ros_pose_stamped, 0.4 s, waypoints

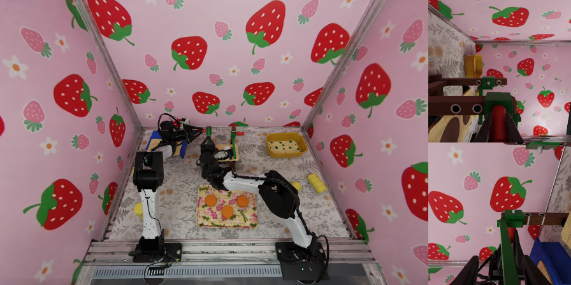R 437 89 231, 100 0 -2, -2 -2 -100, 51. L 543 134 202, 31 -95 0, 0 0 100, 16. Camera -116 63 893, 64 0 -77, -1 -100 0
right_pose: {position: {x: 0.4369, y: 0.0891, z: 0.2307}, orientation: {x: -0.512, y: 0.500, z: -0.499, w: 0.489}}
right_gripper: {position: 0.0513}
left_pose: {position: {x: 0.5426, y: 0.1344, z: 0.2017}, orientation: {x: 0.699, y: 0.108, z: 0.111, w: 0.698}}
left_gripper: {position: 0.0163}

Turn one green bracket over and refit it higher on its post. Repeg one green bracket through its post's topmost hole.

right_pose: {position: {x: 0.4369, y: 0.0891, z: 0.2287}, orientation: {x: -0.515, y: 0.498, z: -0.499, w: 0.488}}
right_gripper: {position: 0.0558}
left_pose: {position: {x: 0.5425, y: 0.1304, z: 0.2017}, orientation: {x: 0.698, y: 0.110, z: 0.112, w: 0.699}}
left_gripper: {position: 0.0000}
